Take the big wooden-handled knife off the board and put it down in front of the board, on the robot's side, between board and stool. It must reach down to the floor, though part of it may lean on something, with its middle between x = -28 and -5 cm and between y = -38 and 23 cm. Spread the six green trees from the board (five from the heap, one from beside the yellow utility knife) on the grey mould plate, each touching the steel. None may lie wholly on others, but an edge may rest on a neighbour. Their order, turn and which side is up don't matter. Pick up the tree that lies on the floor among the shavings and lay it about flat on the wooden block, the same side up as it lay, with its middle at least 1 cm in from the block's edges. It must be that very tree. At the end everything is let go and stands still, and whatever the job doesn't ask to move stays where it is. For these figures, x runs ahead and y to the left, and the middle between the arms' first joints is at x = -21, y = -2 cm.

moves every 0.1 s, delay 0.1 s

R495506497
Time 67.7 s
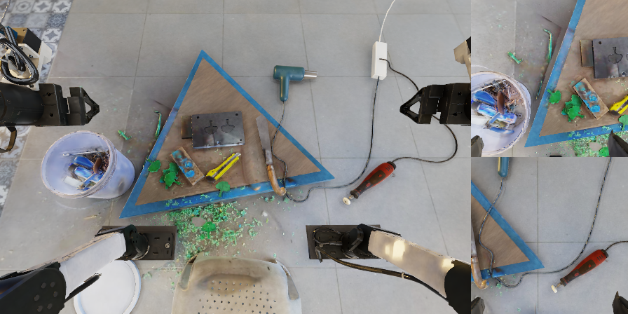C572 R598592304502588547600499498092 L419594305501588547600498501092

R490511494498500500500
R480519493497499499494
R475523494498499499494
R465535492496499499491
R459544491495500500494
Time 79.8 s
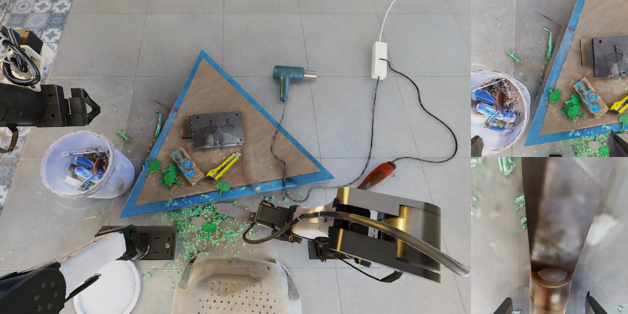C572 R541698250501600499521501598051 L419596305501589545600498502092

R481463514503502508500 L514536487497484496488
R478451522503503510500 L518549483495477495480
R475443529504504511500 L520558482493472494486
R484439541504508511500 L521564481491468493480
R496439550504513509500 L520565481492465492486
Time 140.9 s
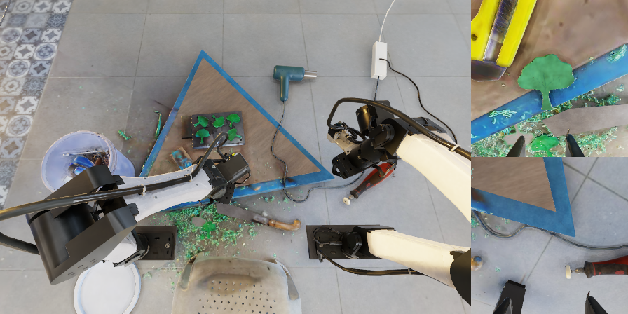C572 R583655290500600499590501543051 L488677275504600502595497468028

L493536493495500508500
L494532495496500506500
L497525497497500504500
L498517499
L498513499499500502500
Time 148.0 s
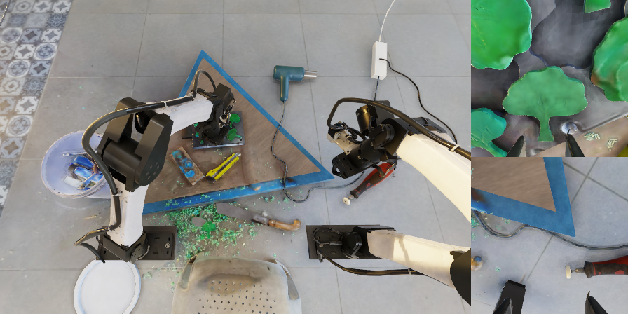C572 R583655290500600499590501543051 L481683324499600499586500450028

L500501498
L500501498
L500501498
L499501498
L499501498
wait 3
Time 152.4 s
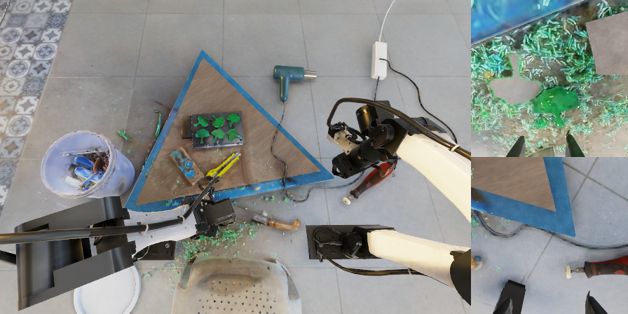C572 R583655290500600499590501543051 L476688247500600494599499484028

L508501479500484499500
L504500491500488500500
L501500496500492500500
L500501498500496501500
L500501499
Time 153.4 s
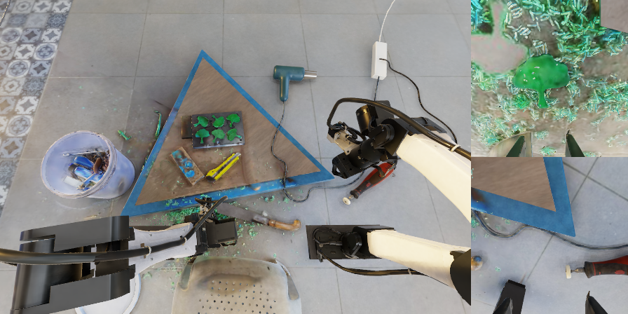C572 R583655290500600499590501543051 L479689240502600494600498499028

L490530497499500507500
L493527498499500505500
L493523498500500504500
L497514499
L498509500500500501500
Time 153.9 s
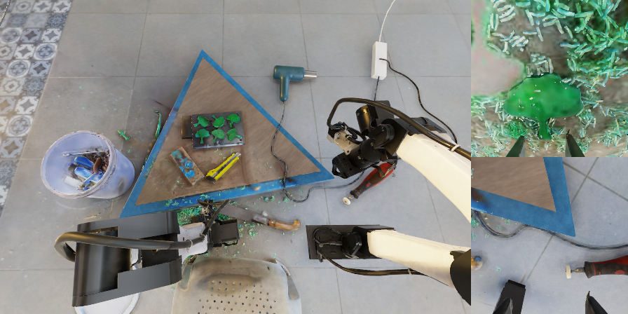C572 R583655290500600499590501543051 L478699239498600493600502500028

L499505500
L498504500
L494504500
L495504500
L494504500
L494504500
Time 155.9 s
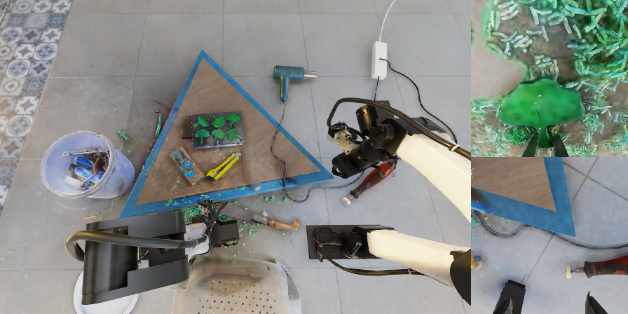C572 R583655290500600499590501543051 L477699239496600493600504500011

L508468507501501495491
L505477505501501497491
L503487503
L508490504501501497491
L511492504501501495491
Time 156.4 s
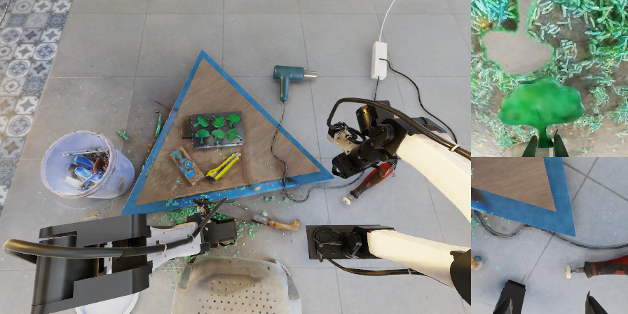C572 R583655290500600499590501543051 L474691239494600492600506500011

L511492504501501495491
L511492505501500495491
L511492505501500495491
L509494504501500496491
L506496502
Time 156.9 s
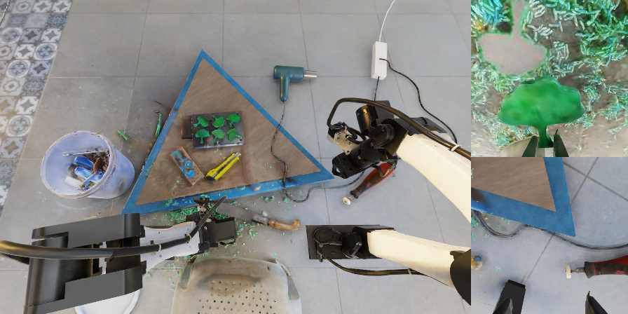C572 R583655290500600499590501543051 L476690240497600493600503500010

L504497501
L503498501
L502499501
hold
hold
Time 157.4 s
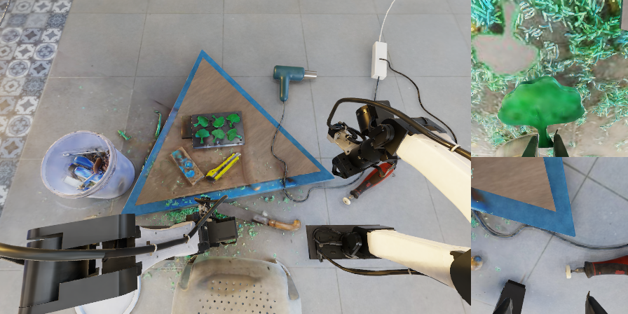C572 R583655290500600499590501543051 L477689240499600493600501500010

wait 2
L501496507
L502492513501500499491
L500483529502501499491
L496476541503502499491
L490474555503505499491
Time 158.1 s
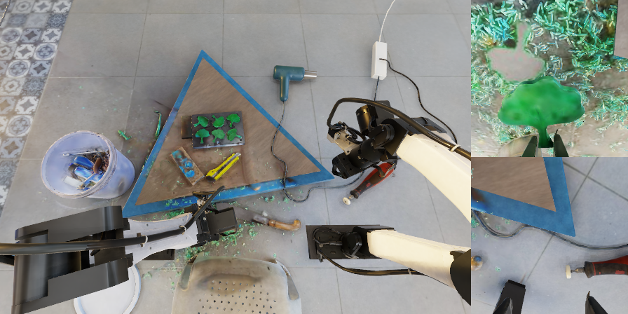C572 R583655290500600499590501543051 L476685246497600492600503503010

L486475563503510498491
L478486566501517500491
L472495565500524501491
L467502565500531501491
L463507563500535501491
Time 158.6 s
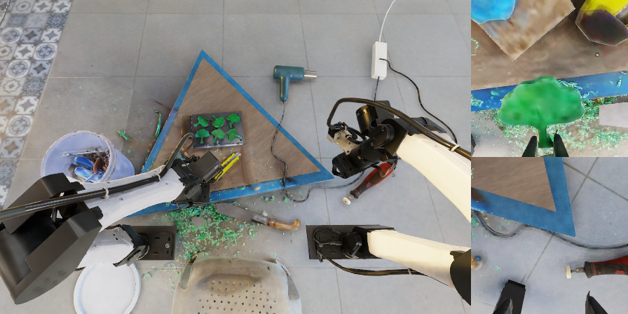C572 R583655290500600499590501543051 L468677273499600495600501499010

L462508560501538500491
L462508557501539499491
L467512546500535499491
L473516538500531499491
L484516524501523499491
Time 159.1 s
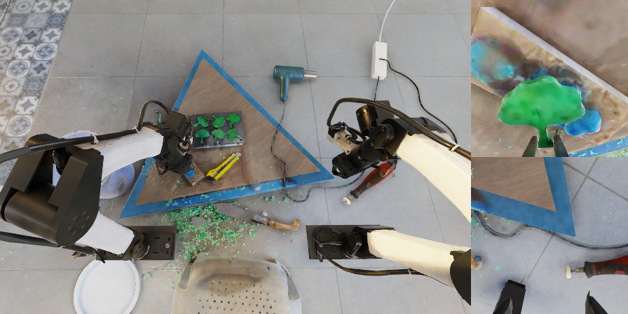C572 R583655290500600499590501543051 L452679298499600497594500466010

L493513516502516499491
L499510506501510500491
L500510502500506500491
L500509500499503500491
L500509499
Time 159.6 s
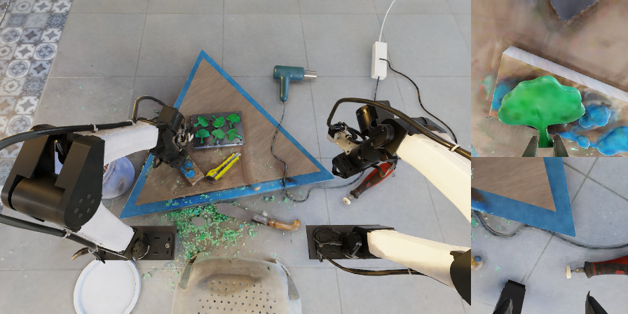C572 R583655290500600499590501543051 L449681303500600499587500451010

L500509498
L500509498
L500509498
L500507498
L500504498
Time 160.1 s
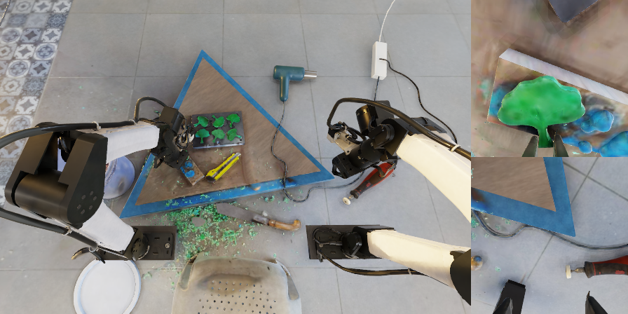C572 R583655290500600499590501543051 L449682303500600499587500450010

L500502499
hold
L500501498
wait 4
L500501499500500500518
L500501499500500500518
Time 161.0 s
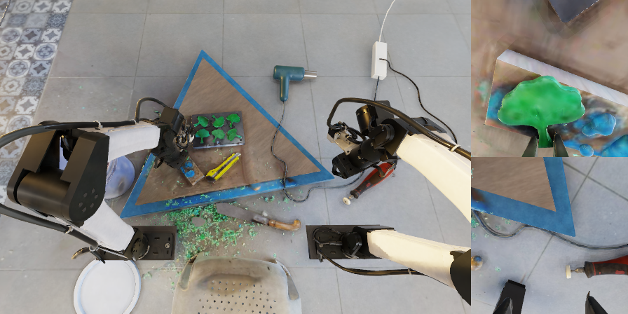C572 R583655290500600499590501543051 L449683303500600499587500450012

L500501498500500500513
L499501497
hold
hold
L502488506504500499500
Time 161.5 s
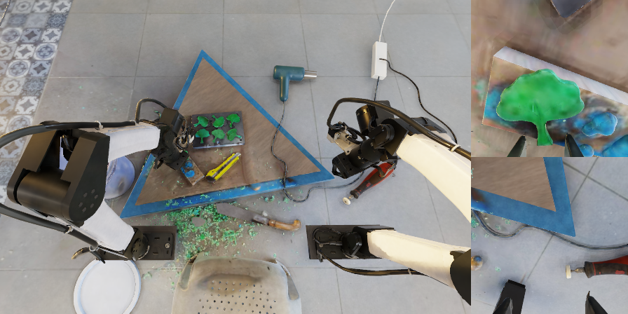C572 R583655290500600499590501543051 L449683302500600498587500450027

L503478510508500498500
L504470514511500497500
L504465516513500497500
L500469508510500497500
L496473500506500498500
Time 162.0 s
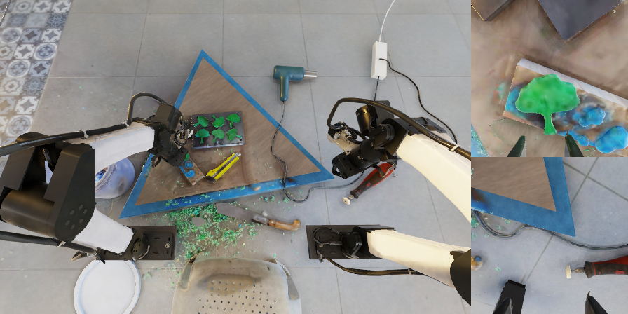C572 R583655290500600499590501543051 L450675307503599510587502450027

L487471490503500498500
L480468483
L476463485503501499500
L475460489504502499500
L481470495502503499500
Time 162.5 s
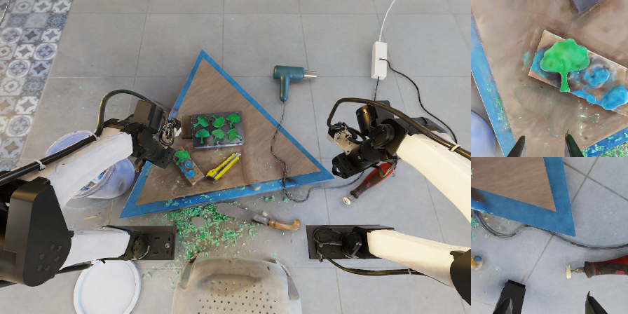C572 R583655290500600499590501543051 L442665302502599511588503452027

L488479500501503499500
L497486505502503499500
L501487508503503498500
L503488508504502498500
L503488508504501498500
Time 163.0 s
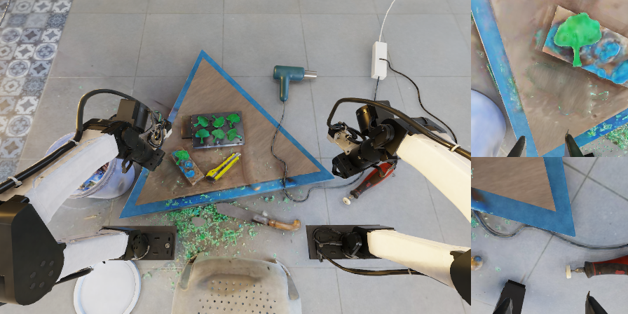C572 R583655290500600499590501543051 L437661299501600509587503451027

L503488508503501498500
L503488507503501498500
L503489507503500498500
L502493504
L501496502
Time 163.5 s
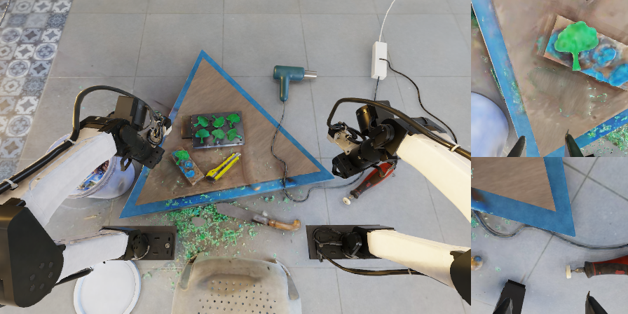C572 R583655290500600499590501543051 L438659301503599512587504450027

hold
hold
hold
hold
hold
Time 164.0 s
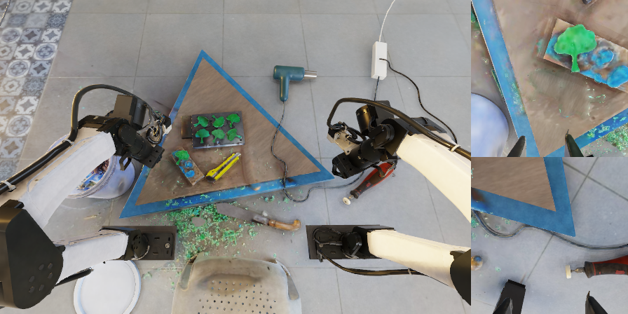C572 R583655290500600499590501543051 L438658301503599512587503450027

hold
hold
hold
hold
hold
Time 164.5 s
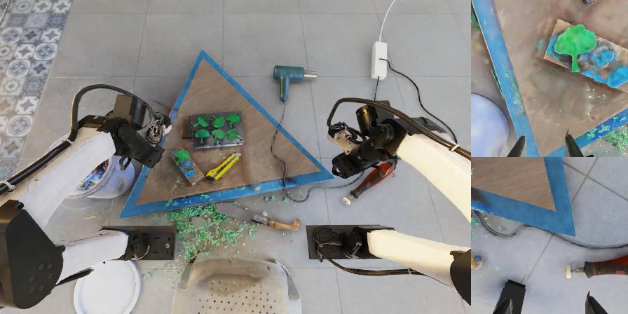C572 R583655290500600499590501543051 L438658301503599512587503450027

hold
hold
hold
hold
hold
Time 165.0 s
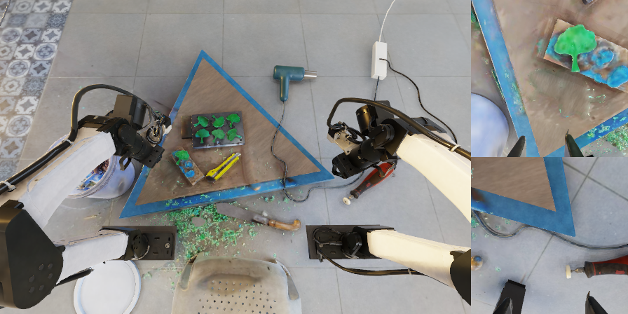C572 R583655290500600499590501543051 L438658301503599512587503450027

done
